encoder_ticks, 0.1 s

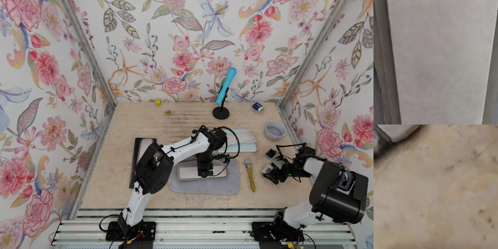R joints -29 89 39 -29 -33 -70, 269 -346 23, 40 41 -82, 70 -71 -1, 82. L joints -50 121 100 -69 0 37, 261 -5 69, 0 1 -100, -100 -6 0, 90. Camera -124 67 863, 64 1 -77, 0 -100 -1
1723,3058,2487,1713,1672,1249,82,1484,3428,3186,1259,2047,2468,90

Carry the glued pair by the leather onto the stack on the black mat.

1723,3052,2501,1687,1674,1249,83,1484,3424,3182,1259,2049,2470,92
